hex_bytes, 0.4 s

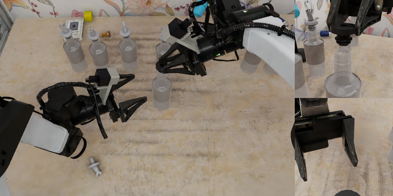R 20 518 414, -90 43 -8, -11 -4 99, 27. L -53 573 382, 91 0 42, 42 0 -91, 74. Camera 705, -4 85 52, 100 4 0

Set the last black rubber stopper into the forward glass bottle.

803801801800800800EDA8008008008008008002EC
